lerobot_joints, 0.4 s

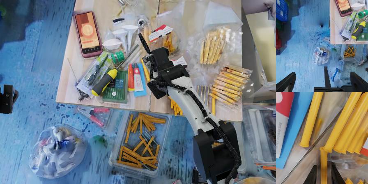R joints 29 134 109 -51 5 -14, 452 -75 16, 25 4 -97, 66 -74 13, 24. L joints 13 78 98 -85 5 11, 274 357 296, 45 1 -89, 2 -100 0, 94. Camera 106 -33 975, 31 4 -95, 13 -99 0
{"right_j1.pos": 29.3, "right_j2.pos": 134.4, "right_j3.pos": 108.8, "right_j4.pos": -50.6, "right_j5.pos": 4.8, "right_j6.pos": -14.1, "right_grip.pos": 26, "left_j1.pos": 13.1, "left_j2.pos": 77.9, "left_j3.pos": 98.2, "left_j4.pos": -84.5, "left_j5.pos": 5.3, "left_j6.pos": 10.5, "left_grip.pos": 100}

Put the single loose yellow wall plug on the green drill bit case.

{"right_j1.pos": 29.3, "right_j2.pos": 134.6, "right_j3.pos": 109.1, "right_j4.pos": -50.6, "right_j5.pos": 4.9, "right_j6.pos": -14.1, "right_grip.pos": 21, "left_j1.pos": 13.1, "left_j2.pos": 77.9, "left_j3.pos": 98.2, "left_j4.pos": -84.5, "left_j5.pos": 5.3, "left_j6.pos": 10.5, "left_grip.pos": 100}
